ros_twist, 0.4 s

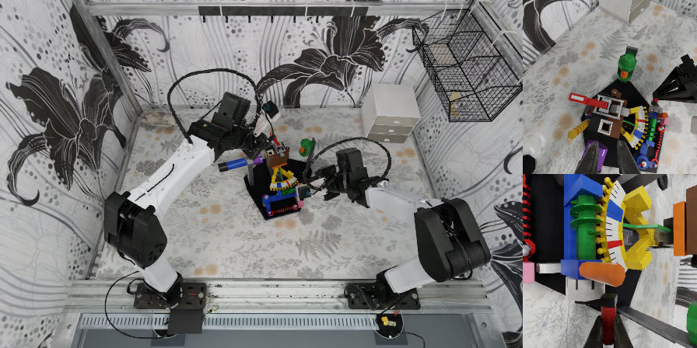R 339 -119 90, 46 55 -69, 73 20 65, 11. L 377 33 250, 43 -57 -70, -80 -59 -1, 16. Camera -125 39 903, 52 1 -86, 0 -100 -1

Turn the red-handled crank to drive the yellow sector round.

right_twist: {linear: {x: -0.036, y: -0.011, z: -0.007}, angular: {x: 0.00, y: 0.00, z: 0.00}}
right_gripper: {position: 0.000}
left_twist: {linear: {x: 0.000, y: 0.000, z: 0.000}, angular: {x: 0.00, y: 0.00, z: 0.00}}
left_gripper: {position: 0.016}
